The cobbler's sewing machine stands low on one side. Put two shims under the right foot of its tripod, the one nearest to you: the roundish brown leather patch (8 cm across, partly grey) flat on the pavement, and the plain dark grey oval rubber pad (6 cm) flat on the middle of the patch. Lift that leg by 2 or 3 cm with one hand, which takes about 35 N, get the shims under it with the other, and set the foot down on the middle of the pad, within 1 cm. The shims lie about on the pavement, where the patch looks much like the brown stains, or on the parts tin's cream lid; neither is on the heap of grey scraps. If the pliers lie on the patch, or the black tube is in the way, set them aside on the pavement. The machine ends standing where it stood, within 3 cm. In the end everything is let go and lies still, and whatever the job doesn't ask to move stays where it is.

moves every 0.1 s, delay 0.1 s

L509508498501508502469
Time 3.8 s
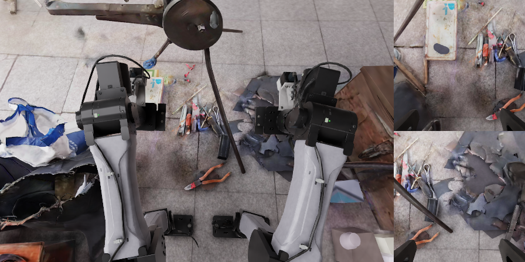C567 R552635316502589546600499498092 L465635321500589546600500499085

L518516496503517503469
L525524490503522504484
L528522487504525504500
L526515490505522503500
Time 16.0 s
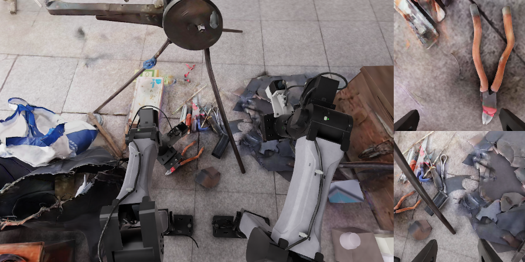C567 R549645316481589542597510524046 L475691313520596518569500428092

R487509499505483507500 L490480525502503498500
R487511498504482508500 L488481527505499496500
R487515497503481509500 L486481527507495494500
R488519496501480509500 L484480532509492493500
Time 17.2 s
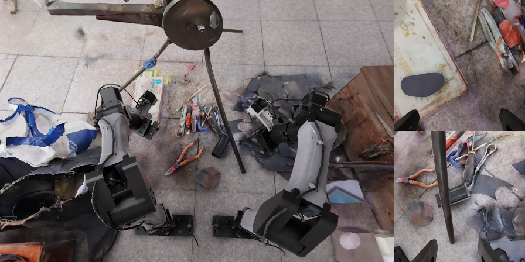C567 R543666315447582523568524569046 L456684340527586542586497450092

R488522505503488508500 L486491533514489493500
R484521500499492507500 L488502527511493495500
R479517494497496506500 L492511521507496497500
R476515490495498507500 L494518516504498497500
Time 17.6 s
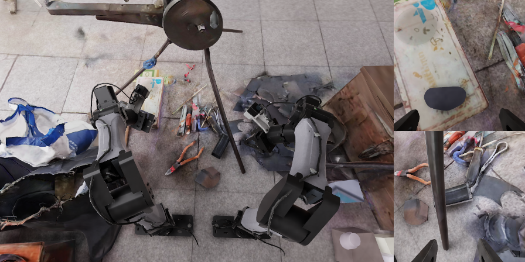C567 R542674316443580518561526575046 L452685347528580553590497457092

R480511491495500506500 L495514513503498498500
R487502494497502506500 L497510509503499499500
R490497496498502505500 L499507507503499500500
R491495496498501505500 L500508505
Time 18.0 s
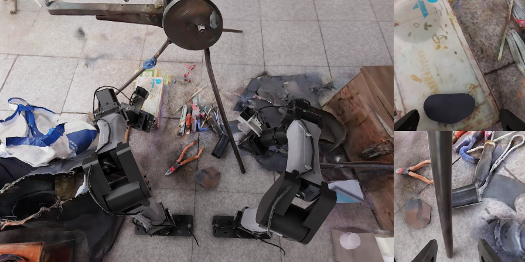C567 R539678315442580516560529575046 L451690349528580554591497458092

R491495495498501505500 L500509504
R491495495498501505500 L500508504
R491495495498501505500 L500508504
R491495494498501505500 L500509503
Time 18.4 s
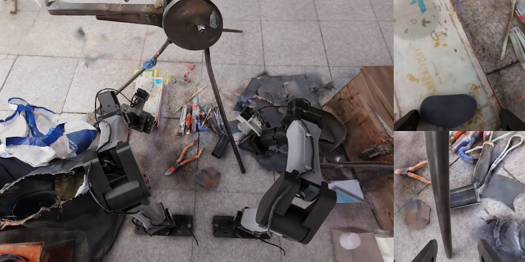C567 R539678315443580516560528574046 L451692349527579555591498458092

R491495494498500505500 L500511502
R490495494498500505500 L501511501
R490495494498500505500 L501510499
R491495494498500505500 L502510498498499498500
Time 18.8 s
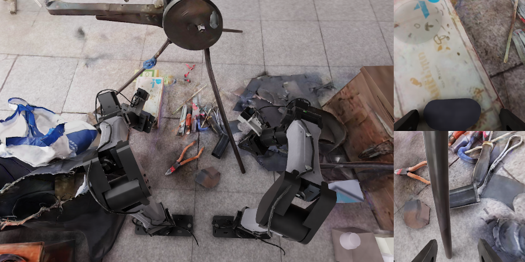C567 R539678315443580516560528574046 L450692350527577557591500458092

R491495494498500505500 L502510497497499498500
R491495494498500505500 L502510497497499498500
R491495494498501505500 L502510496497499498500
R491495494498501505500 L502510497497499498500
